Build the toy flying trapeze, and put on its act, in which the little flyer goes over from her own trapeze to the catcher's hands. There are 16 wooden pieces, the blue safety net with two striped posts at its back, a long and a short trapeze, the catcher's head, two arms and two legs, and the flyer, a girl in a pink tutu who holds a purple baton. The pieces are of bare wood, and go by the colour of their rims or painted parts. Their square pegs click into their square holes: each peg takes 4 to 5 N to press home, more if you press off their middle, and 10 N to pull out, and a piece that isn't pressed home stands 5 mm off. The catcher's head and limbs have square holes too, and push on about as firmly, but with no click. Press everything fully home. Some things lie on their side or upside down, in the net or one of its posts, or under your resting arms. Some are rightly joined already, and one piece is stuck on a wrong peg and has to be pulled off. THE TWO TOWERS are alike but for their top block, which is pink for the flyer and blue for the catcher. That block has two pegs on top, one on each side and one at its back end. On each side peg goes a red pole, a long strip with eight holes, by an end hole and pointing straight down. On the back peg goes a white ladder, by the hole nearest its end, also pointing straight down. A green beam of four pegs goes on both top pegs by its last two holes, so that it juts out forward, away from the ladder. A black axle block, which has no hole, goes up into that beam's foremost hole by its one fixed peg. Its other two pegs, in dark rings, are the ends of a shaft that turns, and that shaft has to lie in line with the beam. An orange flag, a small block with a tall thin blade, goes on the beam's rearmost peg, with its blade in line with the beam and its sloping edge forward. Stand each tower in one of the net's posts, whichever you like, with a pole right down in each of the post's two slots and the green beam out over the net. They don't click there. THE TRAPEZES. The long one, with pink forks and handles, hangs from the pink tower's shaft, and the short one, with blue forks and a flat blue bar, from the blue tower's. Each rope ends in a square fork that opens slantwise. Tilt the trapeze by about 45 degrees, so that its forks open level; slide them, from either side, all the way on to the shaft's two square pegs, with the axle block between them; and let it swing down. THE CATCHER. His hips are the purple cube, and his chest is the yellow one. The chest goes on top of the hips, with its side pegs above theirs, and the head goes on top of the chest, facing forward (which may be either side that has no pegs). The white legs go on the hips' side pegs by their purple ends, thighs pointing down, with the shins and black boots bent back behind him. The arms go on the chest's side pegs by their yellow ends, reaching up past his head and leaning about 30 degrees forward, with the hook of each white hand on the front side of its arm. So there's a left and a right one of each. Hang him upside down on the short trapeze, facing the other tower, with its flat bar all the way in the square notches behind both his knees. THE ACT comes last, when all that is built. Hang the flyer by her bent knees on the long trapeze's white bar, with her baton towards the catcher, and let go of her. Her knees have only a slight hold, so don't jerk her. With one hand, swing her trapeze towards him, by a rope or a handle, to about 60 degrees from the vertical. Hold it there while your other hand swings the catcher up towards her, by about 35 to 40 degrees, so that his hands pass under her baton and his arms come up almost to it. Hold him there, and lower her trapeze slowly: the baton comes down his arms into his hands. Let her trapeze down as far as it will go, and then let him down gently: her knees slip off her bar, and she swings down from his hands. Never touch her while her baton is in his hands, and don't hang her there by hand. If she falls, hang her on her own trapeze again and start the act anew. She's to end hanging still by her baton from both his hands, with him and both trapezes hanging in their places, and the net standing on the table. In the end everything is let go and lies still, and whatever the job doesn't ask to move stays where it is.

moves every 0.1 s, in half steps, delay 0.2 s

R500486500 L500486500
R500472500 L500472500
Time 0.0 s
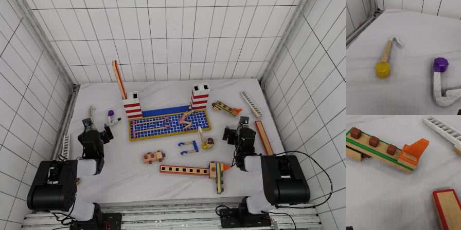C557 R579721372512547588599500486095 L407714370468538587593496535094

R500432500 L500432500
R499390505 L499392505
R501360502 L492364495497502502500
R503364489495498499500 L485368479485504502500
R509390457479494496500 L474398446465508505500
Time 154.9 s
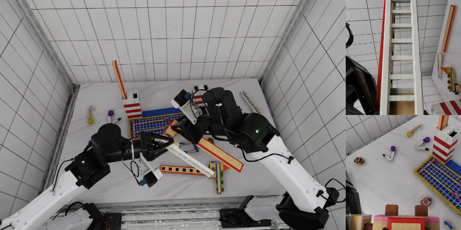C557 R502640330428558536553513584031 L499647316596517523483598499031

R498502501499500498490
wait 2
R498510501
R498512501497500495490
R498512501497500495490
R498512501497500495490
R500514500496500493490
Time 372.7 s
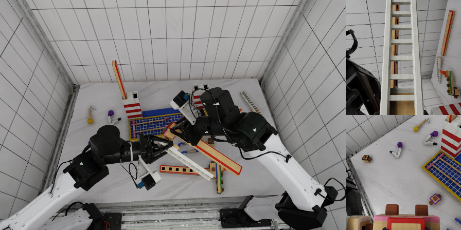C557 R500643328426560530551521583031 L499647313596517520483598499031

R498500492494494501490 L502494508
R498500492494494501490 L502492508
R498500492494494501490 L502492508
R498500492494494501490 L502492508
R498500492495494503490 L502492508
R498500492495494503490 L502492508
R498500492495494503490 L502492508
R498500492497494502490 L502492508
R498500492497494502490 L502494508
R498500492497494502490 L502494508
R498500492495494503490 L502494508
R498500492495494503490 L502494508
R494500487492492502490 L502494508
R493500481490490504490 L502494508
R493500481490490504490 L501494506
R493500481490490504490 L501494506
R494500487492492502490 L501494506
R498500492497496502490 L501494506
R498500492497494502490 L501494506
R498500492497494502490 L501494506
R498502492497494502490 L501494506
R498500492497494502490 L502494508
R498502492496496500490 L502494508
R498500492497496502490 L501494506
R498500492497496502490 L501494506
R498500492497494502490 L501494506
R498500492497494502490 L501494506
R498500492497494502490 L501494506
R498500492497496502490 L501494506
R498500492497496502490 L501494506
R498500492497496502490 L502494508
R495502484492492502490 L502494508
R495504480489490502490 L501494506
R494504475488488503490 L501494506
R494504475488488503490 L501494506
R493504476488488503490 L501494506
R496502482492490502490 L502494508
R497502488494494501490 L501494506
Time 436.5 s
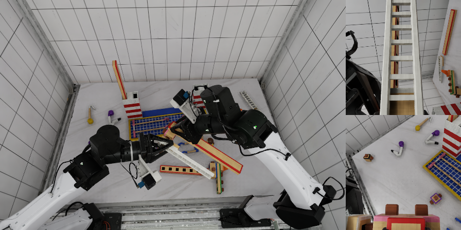C557 R501642328426561529550521584031 L499646314596517521483599499031

R491492482496498505490 L503496505
R491492482496496505490 L503494505
R490492480496496505490 L503494505
R490492480496496505490 L503494505
R490492480496496505490 L503494505
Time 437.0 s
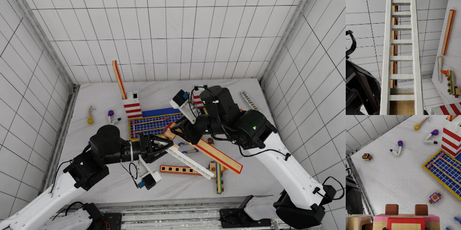C557 R501642328427562529551521584031 L499646314596517521483599499031

R491490482494496506490 L503494505
R491490482494496506490 L503494505
R491490482494496506490 L503494505
R490490480494496506490 L503494505
R491490482494496506490 L503494505
R491490482494496506490 L503494505
R491490482494496506490 L503494505
R491490482494496506490 L503494505
R491490482494496506490 L503494505
R490490480494496506490 L503494505
R490490480494496506490 L503494505
R490490480494496506490 L503494505
R490490480496496505490 L503494505
R489490481496496505490 L503494505
R489490478496496505490 L503494505
R489488478494496506490 L503492505
R488488477494494506490 L503492505
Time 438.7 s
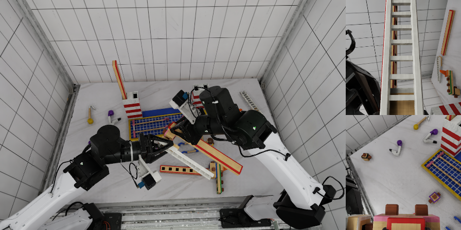C557 R501643328427562530551520583031 L499647314596517521483598499031

R488488477495494508490 L503492505
R487488475495494508490 L503492505
R487488475495494508490 L503492505
R487488475495494508490 L503492505
R487488475495494508490 L503492505
R486488473495494508490 L503492505
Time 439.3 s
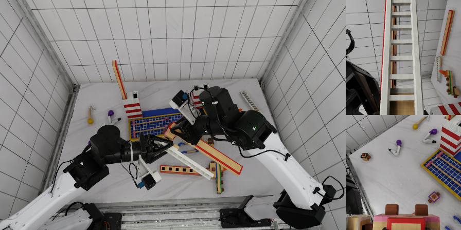C557 R501643328428562530552519583031 L499647314596517521482598498031

R486488473495494508490 L503492505
R487488475494494509490 L503490505
R487488475494494509490 L503490505
R486488473494492509490 L503490505
R487488475494492509490 L503490505
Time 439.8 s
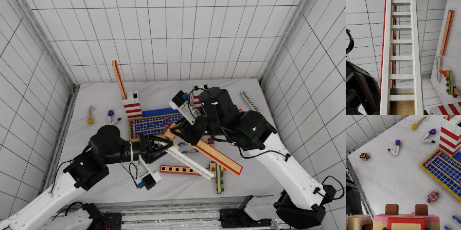C557 R500643328428563531552519583031 L499647314596518521482598498031

R487488475494492509490 L503490505
R487488475494492509490 L503490505
R487488475494492509490 L503490505
R487488475494492509490 L503490505
R487486475494492509490 L503490505
R486486473494492509490 L503490505
R486486473494492509490 L503490505
R487486475494492509490 L503490505
R486488473494492509490 L503490505
R486486473494492509490 L503490505
R485486472494492509490 L503490505
R485486472494492509490 L503490505
R485486472494492509490 L503490505
R484486470494492509490 L503490505
R484486470494492509490 L503490505
R483486468494492509490 L503490505
R483486468494492509490 L503490505
R483484468494492509490 L504490507
R483484468492492510490 L504488507505498497490
R483484468492492510490 L504488507505498497490
R482484467492490510490 L504488507505498497490
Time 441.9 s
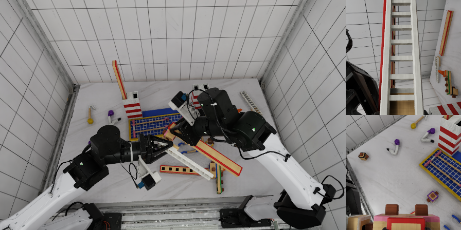C557 R500643328429563532553518583031 L499647313596518521482598498031

R483484468493490511490 L504488507505498497490
R483482468493490511490 L504488507505498497490
R483482468493490511490 L504488507505498497490
R483482468493490511490 L504488507505498497490
R483482468493490511490 L504488507505498497490
R483482468493490511490 L504488507505498497490
R483484468493490511490 L504488507505498497490
R483482468495490510490 L504488507505498497490
R483482468495490510490 L504488507505500497490
R483482468493490511490 L504488507505498497490
R483482468493490511490 L504488507505498497490
R483482468493490511490 L504488507505498497490
R485484472495490510490 L504488507505498497490
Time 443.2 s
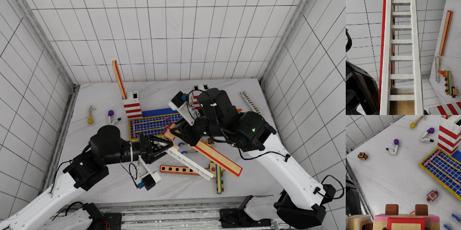C557 R500643328429563532554518582031 L499647313596518521482598498031

R487486475494490509490 L504488507505498497490
R490488480495492508490 L504488507505500497490
R492490486495492508490 L504488507505498497490
R495492491495492508490 L504488507505498497490
R498494497497494507490 L504488507505498497490
R501496502498494504490 L504488507505500497490
R501500506 L504488507505498497490
R504502510499496503490 L503488505
R506504513500498500490 L500490504
R506506513 L499490503
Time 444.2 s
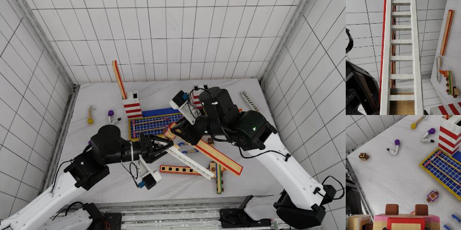C557 R501643328428562531552519583031 L499647314596517521483598499031

R508508516 L501492502
R508510521 L500494500
R510510520501504497490 L500494500
R509512523501506495490 L501492497
R511514526501506495490 L501492497
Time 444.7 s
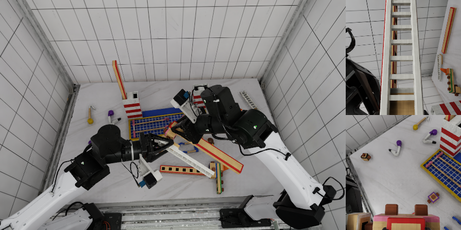C557 R501643329427562529551520584031 L499647315596517522483599499031

R513514525501506495490 L500492496
R512512523501506495490 L500492496
R511510522501506495490 L500492493
R510510520501508495490 L500494493
R511510519501508495490 L500494493
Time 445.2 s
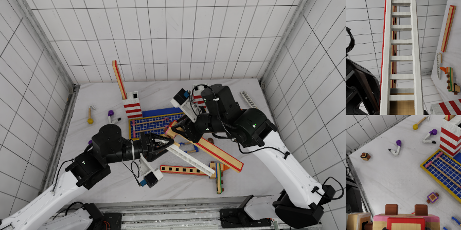C557 R501643330427562529550520584031 L499647316596517523482598499031

R511510519502508496490 L500494493
R511510519502506496490 L500494493
R511510519502508496490 L500494493
R511510519501508495490 L500494493
R510510517501508495490 L500494493
R511510519502508496490 L500494493
R511510519502508496490 L500494493
R510510517502506496490 L500494493
R516514526503510493490 L502486487502508496490
R520518532502514492490 L502480485502510496490
R525520537504516491490 L501474483504510495490
R525520537504516491490 L501474483504510495490
R525520537504516491490 L501478483504510495490
R525520537505518490490 L501482483502508496490
